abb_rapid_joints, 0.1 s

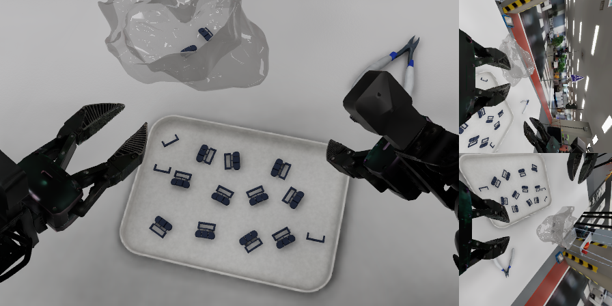R joints -17 -31 30 -125 -7 70 21, 480 -97 110, 54 39 -74, 73 -65 20, 38. L joints 14 35 -4 -111 21 7 -23, 481 180 150, 78 -58 -24, -61 -78 -9, 38. Camera 152 -6 852, 37 8 -92, 3 -100 -7
T_ROB_R: MoveAbsJ [-16.6,-31.1,30.1,-124.9,-7.1,70.5,21.4], vmax, fine, tool0;
T_ROB_R: g_MoveTo 37.5;
T_ROB_L: MoveAbsJ [14.0,34.9,-4.2,-110.6,20.5,6.7,-23.0], vmax, fine, tool0;
T_ROB_L: g_MoveTo 37.6;

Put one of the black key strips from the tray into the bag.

T_ROB_R: MoveAbsJ [-28.5,-31.0,40.8,-119.6,-6.5,74.0,26.7], vmax, fine, tool0;
T_ROB_R: g_MoveTo 37.2;
T_ROB_L: MoveAbsJ [10.9,37.5,-6.2,-107.3,20.8,6.5,-29.2], vmax, fine, tool0;
T_ROB_L: g_MoveTo 36.9;
